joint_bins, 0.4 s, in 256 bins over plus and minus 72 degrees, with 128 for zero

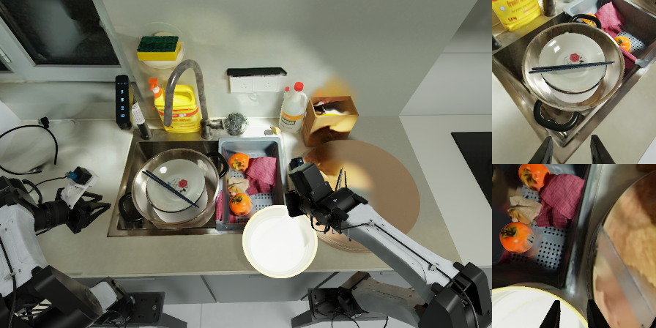R joints 33 68 49 -40 12 17, 267 -177 327, 53 10 -84, 21 -98 1, 25. L joints 42 70 59 -73 48 81, 232 350 385, 54 -50 -67, -67 -74 1, 35. Camera -89 -13 1059, 54 -2 -84, -2 -100 1

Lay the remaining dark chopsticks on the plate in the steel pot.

81 111 122 119 116 109 70 128 128 128 128 128 128 96
